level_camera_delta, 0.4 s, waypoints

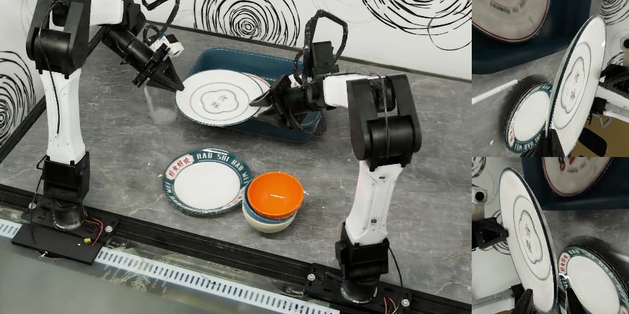R 54 928 1096, -74 56 38, 48 83 -27, 28. L -128 933 1180, 77 59 -26, 55 -81 -19, 3. Camera 1089, 0 70 71, 100 0 0

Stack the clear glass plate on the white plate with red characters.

R498509505498501499489 L500500500500500500497
